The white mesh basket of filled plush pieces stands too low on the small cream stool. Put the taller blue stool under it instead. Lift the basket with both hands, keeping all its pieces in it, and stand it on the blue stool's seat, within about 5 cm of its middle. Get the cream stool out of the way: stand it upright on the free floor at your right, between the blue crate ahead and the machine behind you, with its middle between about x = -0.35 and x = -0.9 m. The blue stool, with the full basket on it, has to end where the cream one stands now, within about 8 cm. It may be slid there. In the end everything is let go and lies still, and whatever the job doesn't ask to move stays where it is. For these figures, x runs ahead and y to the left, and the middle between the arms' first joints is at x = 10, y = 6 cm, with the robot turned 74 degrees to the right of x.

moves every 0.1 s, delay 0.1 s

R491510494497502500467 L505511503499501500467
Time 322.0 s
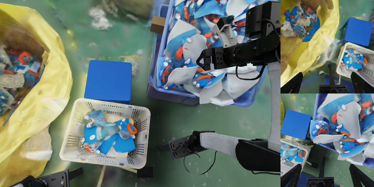C567 R579605327488589544597500526095 L399606279490589545597499524095

R483520489495504500467 L509522506497503499467
R473531482493506500482 L514535508496504499483
R471532479494508500500 L515537511497504499500
R470535477495511499500 L517541512498505500500
R469539477495514499500 L518542514499505501500
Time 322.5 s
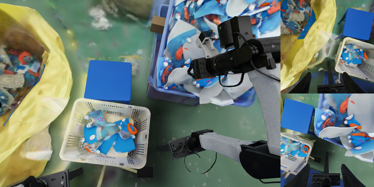C567 R569617320490594533597502525062 L404619281496593537598497517063

R469543475496515498500 L520547514500505501500
R469545475497516498500 L521549515501505501500
R471544474499517498500 L521550514502504502500
R471544474501517499500 L522550514503504502500
R472544472503517500500 L523549511505504502500
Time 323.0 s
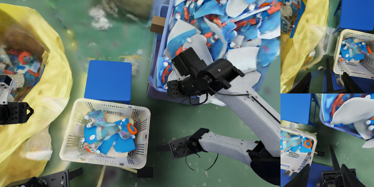C567 R555638306498598522598498518062 L415643282501596529600497507063

R472544471504517500500 L523549510506504502500
R473544470505517501500 L524548507508504502500
R474546470505517501500 L524546506510505502500
R476548468505517502500 L524544503511505502500
R478548467506516502500 L523540501513504501500
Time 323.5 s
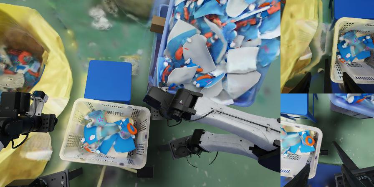C567 R544659289504598521600495508062 L426667279503596527600498496063

R480546467507515504500 L520534502514503500500
R481544468508514505500 L517529502514502499500
R485542474507514506500 L511523507513501499500
R487540478507512507500 L508520509512500499500
R491536490506511506500 L504518512509499500500
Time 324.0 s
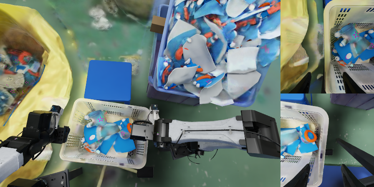C567 R537679273505597524600496498062 L434684274506594534599498489063

R493533498505508505500 L502518511507499500500
R494520504504506504500 L500509511506499500500
R496509505504503503500 L500503510506499500500
R497500505504502502500 L500498508505499500500
R501499505504501500500 L499499505503499500500
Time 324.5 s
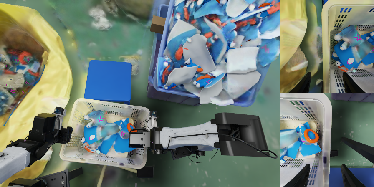C567 R534689271501597526600501491062 L435690276506592540599498488063

R505499504503501498500
R506499504503500497500 L498501499
R506499503503500497500 L499502499
R506500502502500497500 L499501499
R506500501
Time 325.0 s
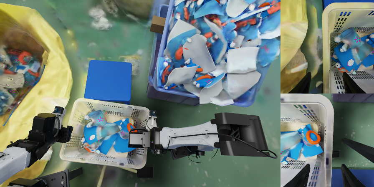C567 R534689272500596528599503490062 L435689277506591541599499489063

R504501500
R503501500
R502501499
hold
hold
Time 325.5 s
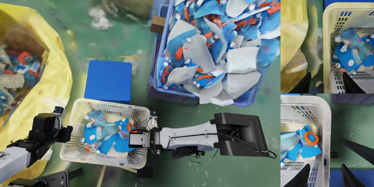C567 R535689272502596529600501490062 L435689277506591541599499489063

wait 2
R500513500 L500513500
R500525501 L500526500
R498536501 L500537501
R492539502501500504500 L501536506
R485533502501500507500 L502526516507500499500
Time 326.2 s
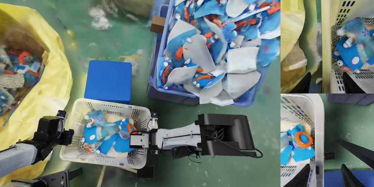C567 R539698272508595529599494490062 L434700273505594534599499489063

R482528503501500508500 L503518521509500499500
R481515502501500508500 L503506521510500499500
R483507502501500508500 L503499518509500499500
R486501502501500506500 L502495514507500499500
R490500502501500505500 L501497508504500499500
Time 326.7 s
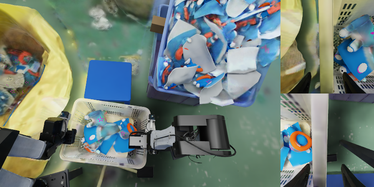C567 R537706272505596529600497490062 L434707276505592539599499489063

R493499502500500503500 L501499503
R494499501
R495499501
R496499501
R497499501
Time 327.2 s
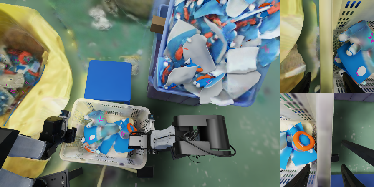C567 R536707272503596529600500490062 L435706277505591542599499489063

R497499501
R498499500
R498499500
R498499500
R498499500
R498499500
R498499500
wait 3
